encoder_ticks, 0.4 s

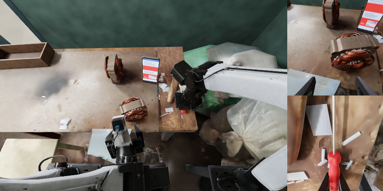R joints 32 109 68 -51 0 31, 273 -138 9, -3 -1 -100, 2 -100 1, 16. L joints -86 93 49 -59 -58 -105, 161 106 97, 84 18 -51, 21 -98 -1, 69. Camera 62 21 563, 44 4 -90, 1 -100 -4
2412,3290,2820,1472,2043,2398,16,1074,3108,2602,1381,1385,859,69

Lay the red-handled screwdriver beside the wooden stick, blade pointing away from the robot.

2409,3294,2817,1494,2051,2401,0,1069,3178,2603,1392,1332,803,68
